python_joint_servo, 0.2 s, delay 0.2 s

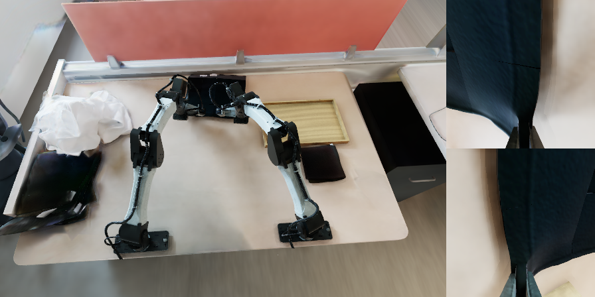R joints 23 147 130 -53 13 -61, 544 -117 30, 40 -7 -91, 91 -13 40, 8. L joints -16 152 139 -53 -3 84, 583 157 26, 40 -7 -92, -91 14 -40, 8. Camera -117 10 956, 47 -3 -88, -6 -100 0
right.servo_j([0.408, 2.572, 2.277, -0.924, 0.225, -1.060])
right.gripper.move(0.008)
left.servo_j([-0.271, 2.657, 2.420, -0.923, -0.045, 1.464])
left.gripper.move(0.008)

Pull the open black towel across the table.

right.servo_j([0.409, 2.565, 2.274, -0.927, 0.218, -1.058])
right.gripper.move(0.000)
left.servo_j([-0.276, 2.653, 2.431, -0.943, -0.049, 1.464])
left.gripper.move(0.000)
